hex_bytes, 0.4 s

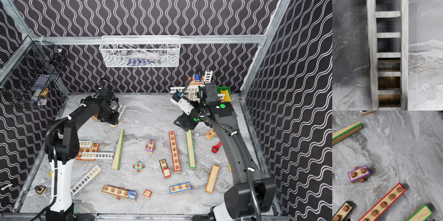R 54 634 461, -56 72 42, 59 -2 81, 70. L -312 874 608, 7 97 25, 97 0 -26, 45. Camera 914, -1 79 62, 100 1 0

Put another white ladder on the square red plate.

80080080080080080043B7FF801801800800800861
